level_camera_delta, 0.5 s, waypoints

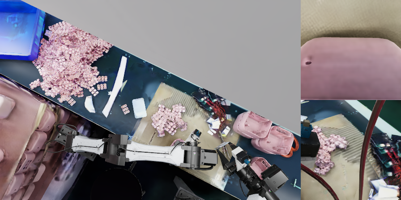R 296 858 -16, -48 40 78, 86 1 52, 53. L 131 952 -40, -2 100 0, 80 1 -60, 28. Camera 1014, 0 98 21, 100 0 0

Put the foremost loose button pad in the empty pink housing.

R500500500500500500497 L502516499500500499495
